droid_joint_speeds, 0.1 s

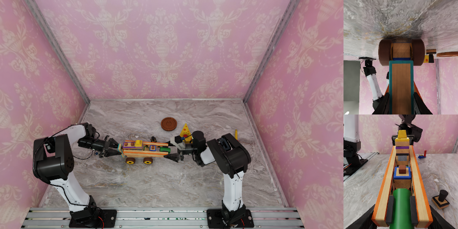R joints 23 115 38 61 -67 -14, 294 -18 92, 0 99 -11, 100 0 0, 67. L joints 12 108 67 -70 58 -66, 292 223 96, -1 -86 -50, 100 -1 0, 31. Camera -114 -57 872, 64 1 -77, 0 -100 -1

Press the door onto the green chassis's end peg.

[0.00, 0.00, 0.00, 0.00, 0.00, 0.00, 0.35, -0.03, -0.02, -0.03, 0.05, 0.01, -0.06, 0.70]
